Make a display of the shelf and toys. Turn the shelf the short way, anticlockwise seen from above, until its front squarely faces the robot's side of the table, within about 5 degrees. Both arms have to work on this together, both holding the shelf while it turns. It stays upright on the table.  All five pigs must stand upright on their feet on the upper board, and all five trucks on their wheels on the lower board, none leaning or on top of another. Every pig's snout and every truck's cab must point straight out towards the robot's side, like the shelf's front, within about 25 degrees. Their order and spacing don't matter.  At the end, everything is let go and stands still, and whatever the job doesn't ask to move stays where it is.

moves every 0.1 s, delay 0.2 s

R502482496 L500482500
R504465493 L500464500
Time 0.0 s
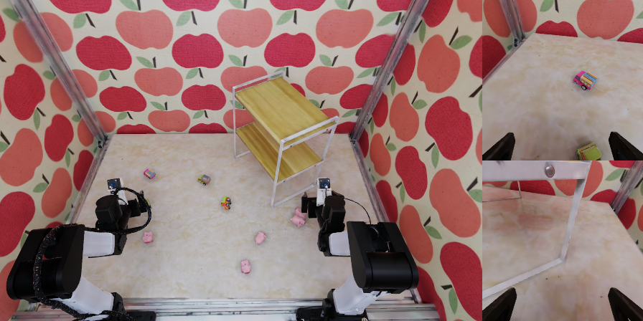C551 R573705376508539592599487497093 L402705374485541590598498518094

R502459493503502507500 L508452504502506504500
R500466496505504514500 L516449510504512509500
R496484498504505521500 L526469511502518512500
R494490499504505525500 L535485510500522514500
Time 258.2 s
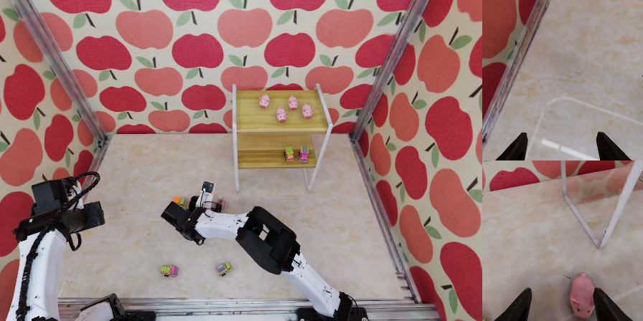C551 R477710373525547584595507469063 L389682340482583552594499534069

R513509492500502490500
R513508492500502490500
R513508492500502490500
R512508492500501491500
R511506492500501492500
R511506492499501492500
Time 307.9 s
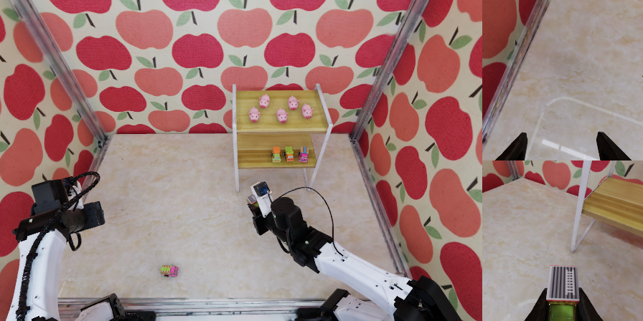C551 R514680354457546578587499549027 L389682340482583552594499534070

R528457542511536504500
R525461541511534504500
R523466537511531504500
R521469532511527504500
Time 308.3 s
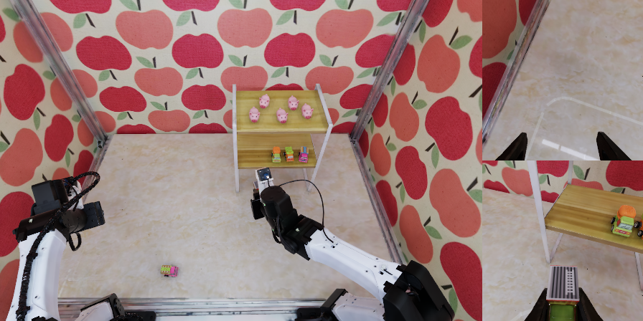C551 R518676363477545586596497527027 L389682340482583552594499534070

R518471523511521504500
R515471521511516504500
R513472520511512504500
R510473521511510504500
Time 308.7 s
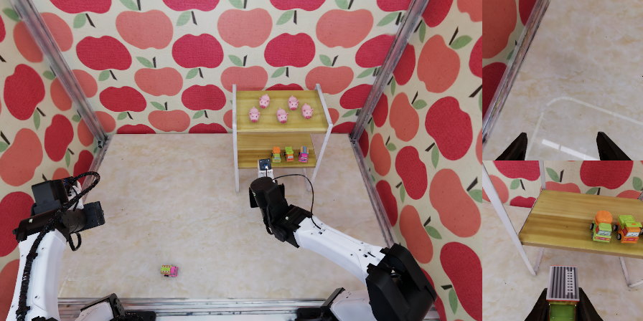C551 R520675369493545589599496510027 L389682340482583552594499534070

R510473522511509504500
R509471522512509504500
R508469523513508505500
R506467523513507505500
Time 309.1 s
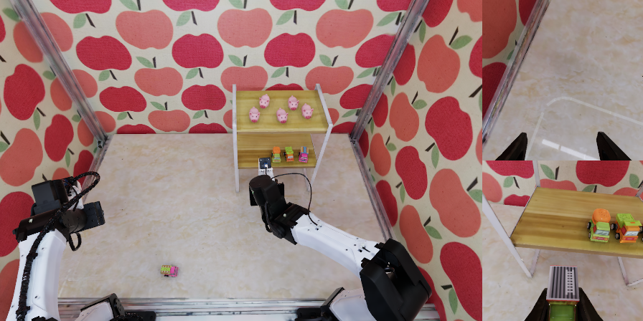C551 R521677371496546589600495507027 L389682340482583552594499534070

R506466520513507505500
R505465518513506505500
R504466515513506505500
R504466515513506505500
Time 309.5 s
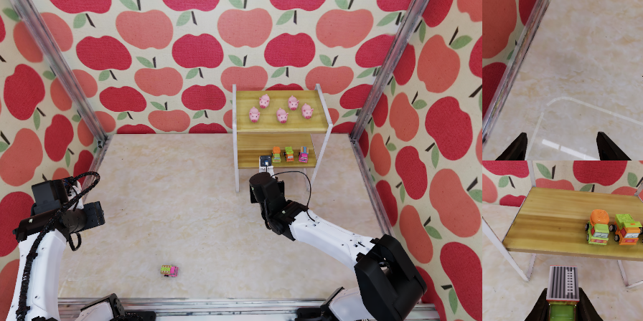C551 R521678374497546589600495506027 L389682340482583552594499534070

R505466515513506505500
R505467515513506505500
R505467515513506505500
R505467515513506505500
R505468514512506504500
R505468514512506504500
R505468514512506504500
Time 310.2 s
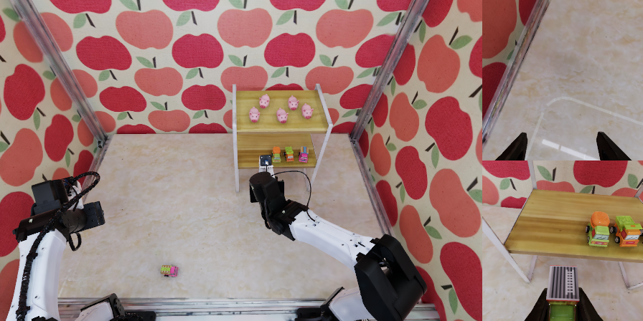C551 R521677374496546589600496506027 L389682340482583552594499534070

R505468514512506504500
R506468514512506504500
R506468514512506504500
R506470513512506504500
R505474511511506503500
R506475510510506503500
R506476510510506503500
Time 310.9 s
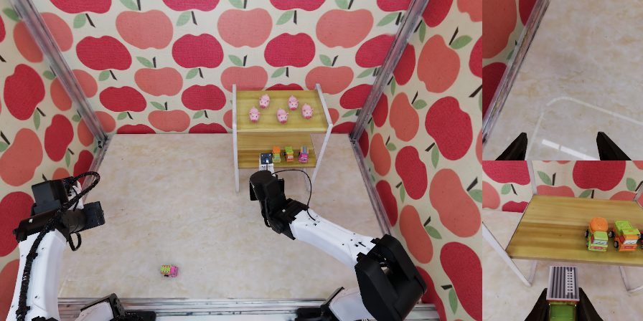C551 R521675375496544590600497505027 L389682340482583552594499534070

R506476510509505502500
R506476510509505502500
R506476510509505502500
R506477510509506503500
R506477509509506503500
R505479508509505503500
R505482507508504502500
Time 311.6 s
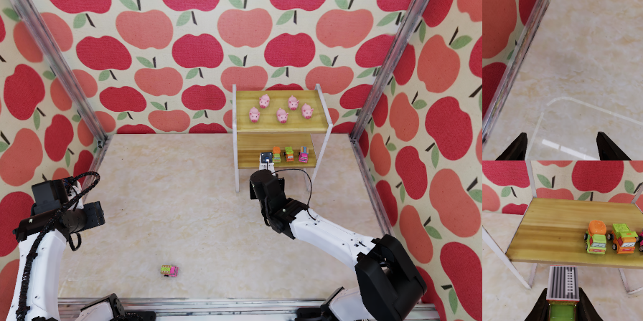C551 R521674376497543590600498505027 L389682340482583552594499534070

R504483507507504502500
R505484506507504502500
R505485506506504502500
R505485506506504502500
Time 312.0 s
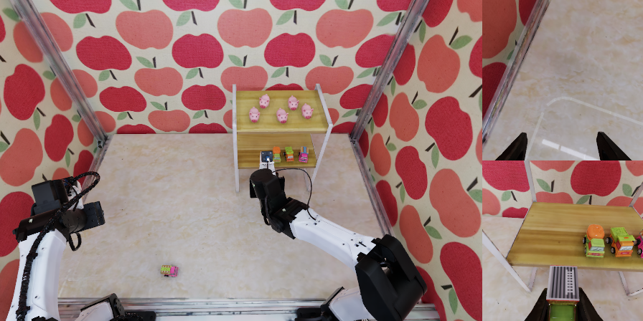C551 R521673376497541591600498504027 L389682340482583552594499534070

R505485506506504502500
R504485506506504502500
R504485506506504502500
R504486505506503502500
R503488505505503502500
R503488504505503501500
R503489504505503501500
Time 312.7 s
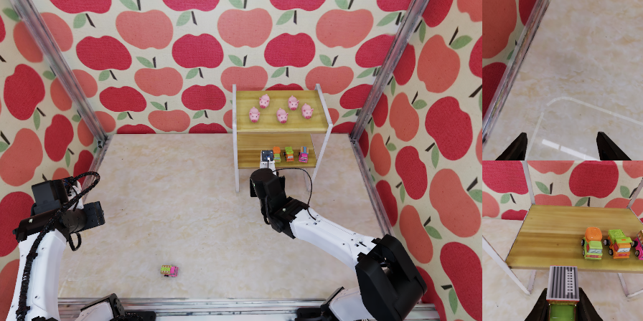C551 R522672377498540592600499503027 L389682340482583552594499534070

R503489504505503501500
R502489504505502501500
R502490503504502501500
R502491503504502501500
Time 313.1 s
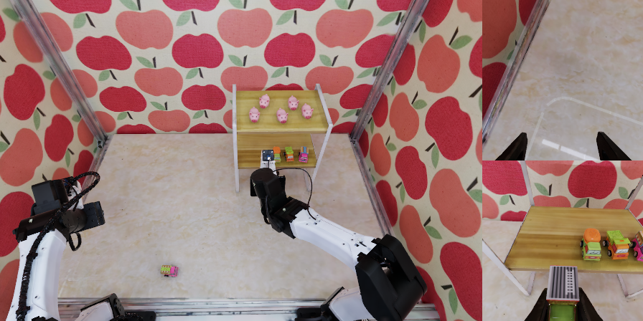C551 R522672377498539592600498502027 L389682340482583552594499534070

R502491503504502501500
R502491514504502501500
R502491525504502501500
R501495537504502502500
R499499542504500502500
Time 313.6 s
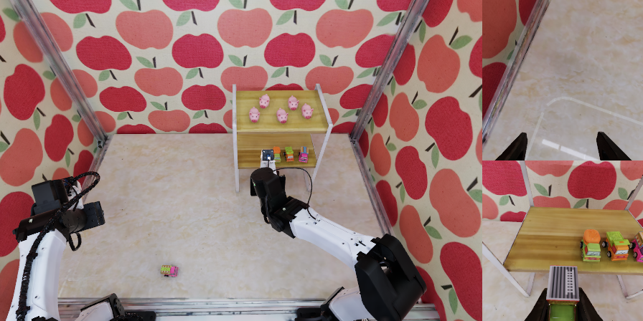C551 R523672379500539592600498501027 L389682340482583552594499534070

R497502539504499502500
R496502535504498502500
R495499529505498502500
R495496526506498503500
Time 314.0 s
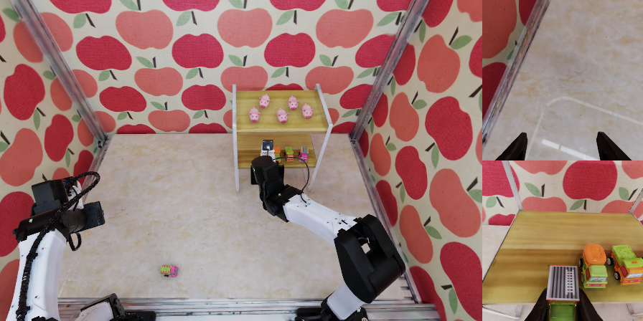C551 R524676390502540591600497499027 L389682340482583552594499534070

R495497520506499503500
R496500515505499502500
R496500509504499502500
R497500506
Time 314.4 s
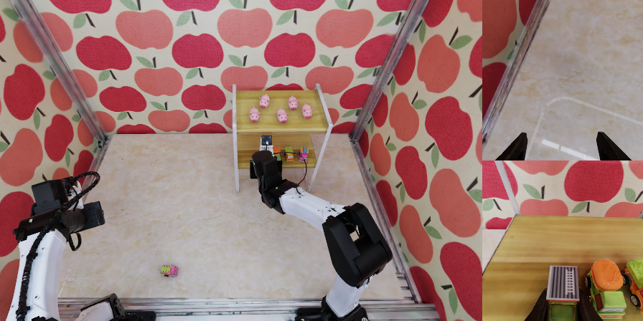C551 R523678398501538593600499499027 L389682340482583552594499534070

R497500503501499500514
R498500503501499500512
R498500502501499500507
R498498502
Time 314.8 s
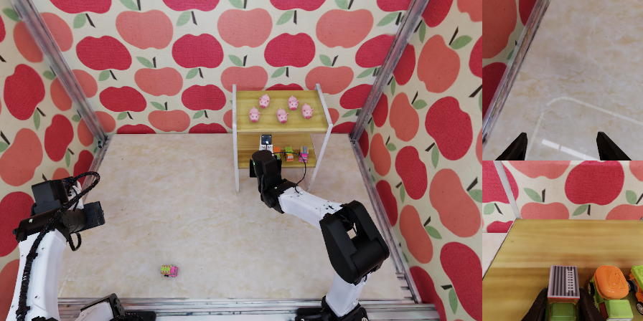C551 R522678398501537593600499500039 L389682340482583552594499534070

R499497502
R499497502
R499497502
R499497502
R499495487
R499492472
R499492466
R500487458502495501500
R501486456501491501500
